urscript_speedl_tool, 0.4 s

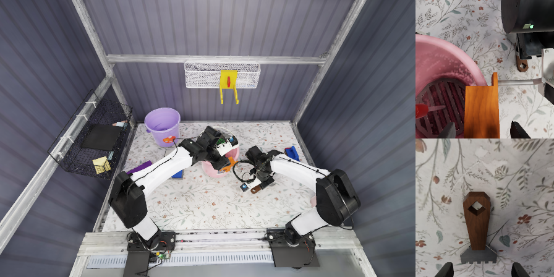R 268 800 387, 13 99 11, -51 -3 86, 51. L 86 655 427, 61 74 28, 42 -1 -91, 49. Camera 878, 1 76 64, 100 -1 0

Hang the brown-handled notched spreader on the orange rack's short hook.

speedl(in_tool([0.001, -0.001, 0.000, -0.02, 0.01, 0.00]), a=5) # right
rq_move(116) # right
speedl(in_tool([0.000, 0.000, 0.000, 0.00, 0.00, 0.00]), a=5) # left
rq_move(118) # left
